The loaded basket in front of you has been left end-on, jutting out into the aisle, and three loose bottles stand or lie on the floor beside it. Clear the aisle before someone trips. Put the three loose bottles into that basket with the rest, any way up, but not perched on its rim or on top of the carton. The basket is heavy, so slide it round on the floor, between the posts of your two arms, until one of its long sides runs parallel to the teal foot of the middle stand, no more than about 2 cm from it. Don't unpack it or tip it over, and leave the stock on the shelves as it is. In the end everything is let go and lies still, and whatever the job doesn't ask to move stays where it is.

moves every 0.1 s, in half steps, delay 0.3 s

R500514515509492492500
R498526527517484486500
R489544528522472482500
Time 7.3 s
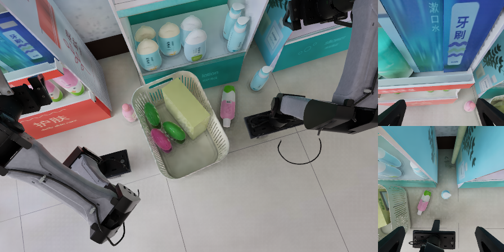C575 R575635361485589542596504526092 L401631314477553581597503526092

R483548526529464480500
R479552521530456478500
R476554518528452477500
R476552516524450476500
R476552511520450477500
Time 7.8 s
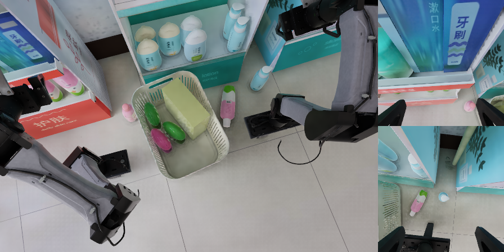C575 R573645362485589543592496539092 L401631314477553581597503526092

R476552509518450476500
R477552507518450476500
R477550505515450478500
R478548504515450478500
R478548504513450477500
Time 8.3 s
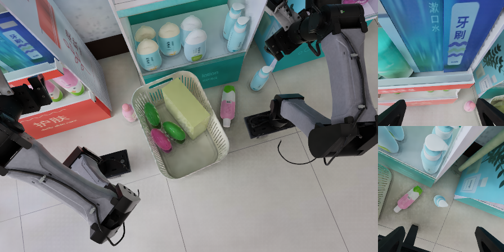C575 R568661361482588543574483565092 L401631314477553581597503526092

R479550502513450477500
R479550502513450479500
R479550502511450478500
R479552502511450478500
R479554502508450480500
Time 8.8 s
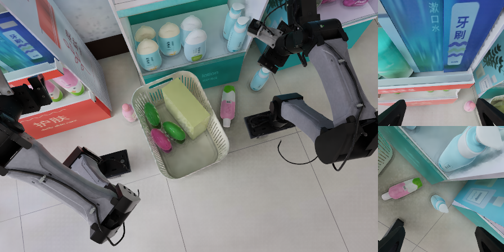C575 R563674359480590539548474584092 L401631314477553581597503526092

R479556502507450479500
R479556502507450479500
R477556501508450480500
R479558500508450480500
R479556500508450480500
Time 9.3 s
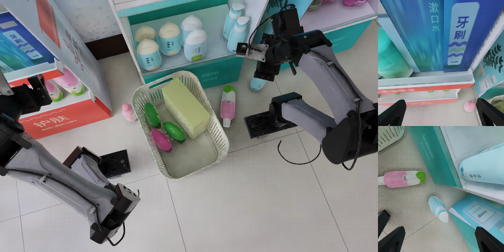C575 R559686357480592534516469594092 L401631314477553581597503526092

R479554500508452480500
R477554499510452480500
R477554499510452482500
R479556500510452482500
R479554500510452482500
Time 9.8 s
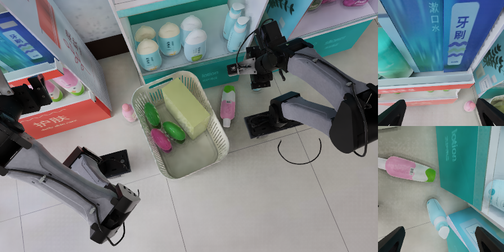C575 R556699354483595527482470594092 L401631314477553581597503526092

R477554499510450482500
R475554499510450482500
R475554499510450482500
R476554497510452482500
R478552497509452484500
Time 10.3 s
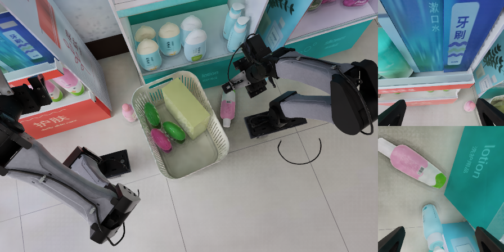C575 R552712351486596523451473583092 L401631314477553581597503526092

R478554497511452485500
R479554493509452484500
R478556489507452483500
R482556484505452483500
R487554481505456483500
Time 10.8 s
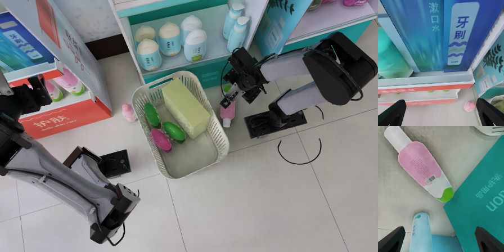C575 R549724348491597520425480563092 L401631314477553581597503526092

R493538487504468487500
R492532491505472489500
R491530495505474491500
R493532489503474490500
R496526492503480490500
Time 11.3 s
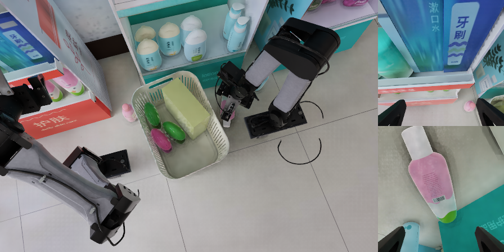C575 R546734344495598519409488540092 L401631314477553581597503526092

R497518495502484492500
R500516494500488494500
R502516492498490493500
R503518490496490492500
R504518489496490492500
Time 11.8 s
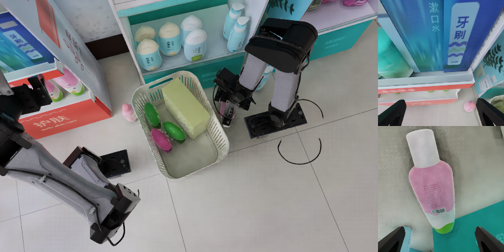C575 R545739342497598520404491528092 L401631314477553581597503526092

R501516490496490492500
R498510493497492495500
R499506497497494495500
R501504498
R501504496497496495500
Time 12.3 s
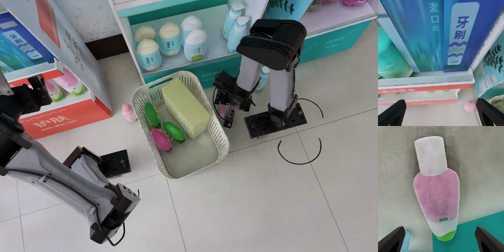C575 R545742340498598518403494524092 L401631314477553581597503526092

R506506495497498495500
R506504494497498495500
R508504494
R506502495
R506502495
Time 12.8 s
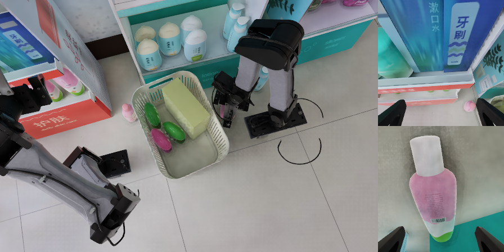C575 R544742341498598518403494523092 L401631314477553581597503526092

R506500495
R506500495
R507500498
R504500499
hold
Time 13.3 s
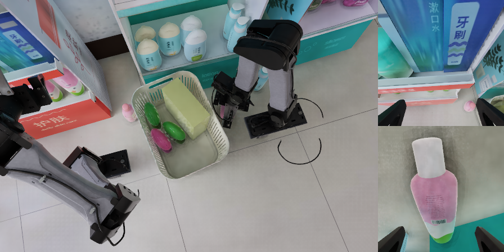C575 R544742340499598518403495522092 L401631314477553581597503526092

hold
hold
hold
R489508507506492502500
R479518512509486505500
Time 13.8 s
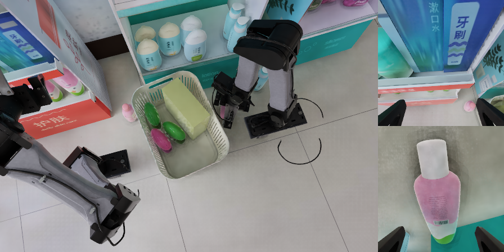C575 R545742340500598517402496522092 L401631314477553581597503526092

R474534509510482503500
R466542508511482504500
R465542510510488507500
R471540512507494511500
R481532513505498510500
R486528510504498508500
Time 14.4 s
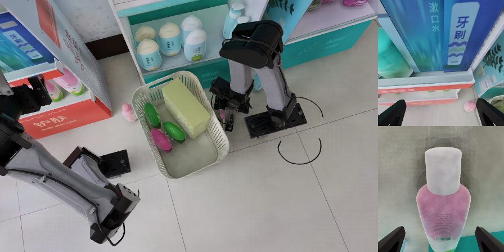C575 R545749339503598518401501514092 L401631314477553581597503526092

R485518508504498508500
R487510507505500506500
R490502505503500505491
R494500505503500505491
R497500503503500503488
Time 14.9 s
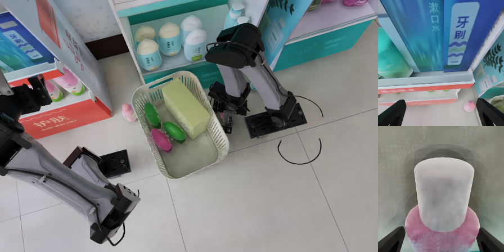C575 R545755339503598518401501512092 L401631314477553581597503526092

R496500501503500505493
hold
hold
hold
hold
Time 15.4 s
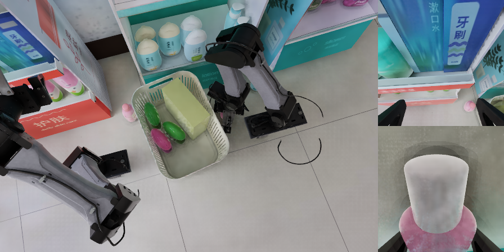C575 R544755339503598519401501512077 L401631314477553581597503526092

R500500500501500503473
R503500499500500500473
R503500499500500500486
R501500498500500500488
R500500500500500500488
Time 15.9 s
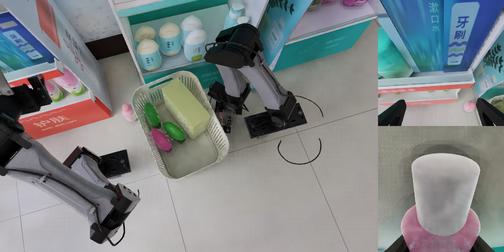C575 R544755340502598519401499512063 L401631314477553581597503526092

R500500500500500500488
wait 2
R525488487494500492490
R551474472489500482490
R563468465486500477490
R552442462474506482490
R533424462463514491490
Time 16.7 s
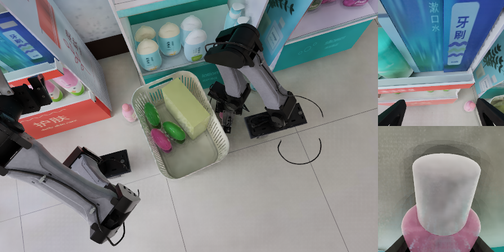C575 R545755339502598519401500512062 L401631314477553581597503526092

R506392475460524502490
R490372478455526509490
R497362461453528508490
R498360451453532510490
R502364434455530509490
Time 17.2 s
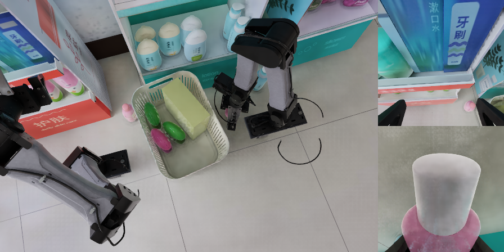C575 R548742337504600508402503520062 L401631314477553581597503526092

R499370422458528508490
R483392440474518511490
R470410463490512513490
R476440478493508508490
R483460486494508506490
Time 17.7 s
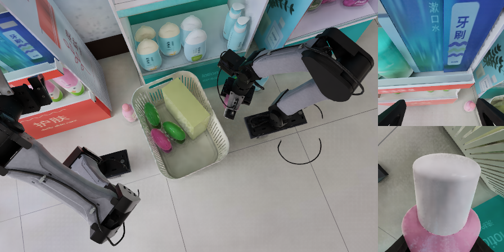C575 R544717334491599494407494535062 L401631314477553581597503526092

R488470492494506506490
R487472494494504506490
R484472497496504507490
R482472497495504509490
R484476499498502508490
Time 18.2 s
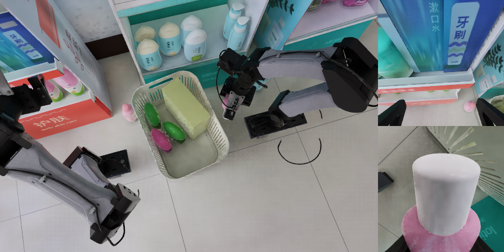C575 R542711331490599493408493538062 L401631314477553581597503526092

R488484498498502506490
R495494496
hold
hold
hold
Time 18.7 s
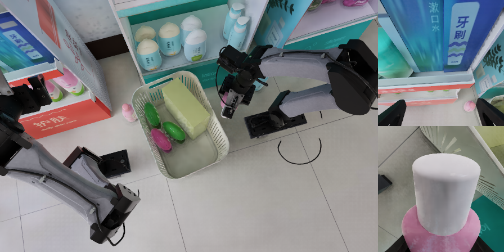C575 R540708331487599492409491540062 L401631314477553581597503526092

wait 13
R493478483494514500490
R487458460485528500490
R489458461485528500490
R484458451481530500490
R482462444480530498490
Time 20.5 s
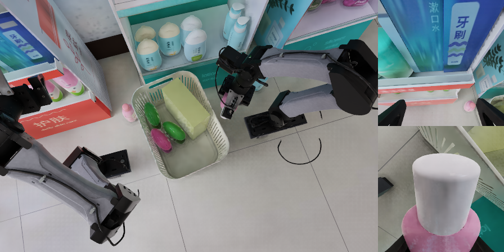C575 R539707330486599491410491542062 L401631314477553581597503526092

R470452436479532502490
R477462453483528501490
R472464456484528503490 L503512499497500503500
R469468451485526502490 L503526497494502505500
R456462440484524503490 L504536495491502508500
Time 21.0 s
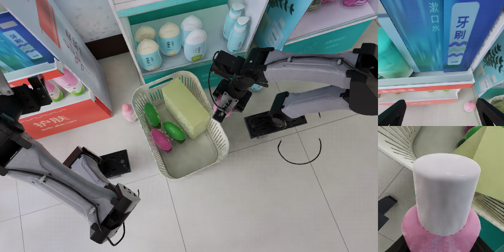C575 R532697321479597488416489553062 L401631314477553581597503526092

R459466456486524504490 L501524496495500509500
R457468457486526506490 L508528496495502511500
R452472453486528506490 L513534498495504511500
R440468444487526508490 L518542497495506511500
R444474459489524509490 L509530499497502510500
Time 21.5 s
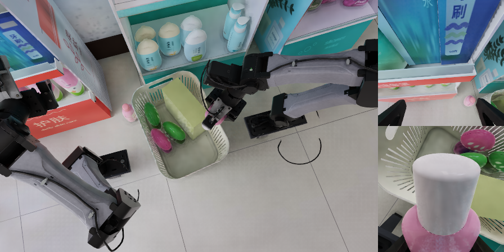C575 R524690312474595484423489563062 L403637313478558579597504524092

R437480459488526511490 L508534500497502510500
R430484455486530512490 L513540504497506510500
R422482440485528514490 L522552505495510509500
R428482456487526515490 L510534503498504508500
R422496461486528519490 L508532507500504508500
